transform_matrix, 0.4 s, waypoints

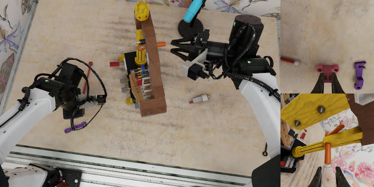R 448 -62 246, 14 97 -22, 45 13 89, 23. L 260 255 33, -1 0 -100, -95 -30 1, 13. Camera 159 1 764, 25 4 -97, 13 -99 -1
right matrix: -0.884 0.446 0.140 0.448 0.220 0.134 0.966 -0.062 0.412 0.885 -0.217 0.246; gripper: 0.023
left matrix: 0.300 -0.954 -0.012 0.260 -0.954 -0.300 0.003 0.255 -0.006 0.011 -1.000 0.033; gripper: 0.013

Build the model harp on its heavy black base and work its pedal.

right matrix: -0.885 0.445 0.140 0.448 0.221 0.134 0.966 -0.062 0.411 0.885 -0.217 0.247
left matrix: 0.299 -0.954 0.030 0.267 -0.953 -0.300 -0.040 0.247 0.047 -0.017 -0.999 0.073; gripper: 0.000
